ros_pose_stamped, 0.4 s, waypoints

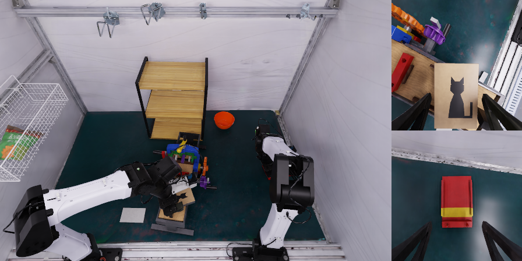R 354 -420 59, 10 -47 -88, -98 -17 -2, 91. L 178 2 128, 13 -39 -91, -95 -32 0, 89. Camera -139 -67 873, 66 0 -75, -1 -100 0
right_pose: {position: {x: 0.3537, y: -0.4195, z: 0.0586}, orientation: {x: 0.740, y: -0.626, z: 0.196, w: 0.149}}
right_gripper: {position: 0.0906}
left_pose: {position: {x: 0.1779, y: 0.0016, z: 0.1276}, orientation: {x: 0.794, y: -0.571, z: 0.170, w: 0.123}}
left_gripper: {position: 0.0893}

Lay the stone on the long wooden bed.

right_pose: {position: {x: 0.3533, y: -0.4192, z: 0.0580}, orientation: {x: 0.736, y: -0.629, z: 0.200, w: 0.149}}
right_gripper: {position: 0.0918}
left_pose: {position: {x: 0.1787, y: 0.0000, z: 0.1271}, orientation: {x: 0.794, y: -0.569, z: 0.175, w: 0.124}}
left_gripper: {position: 0.0900}
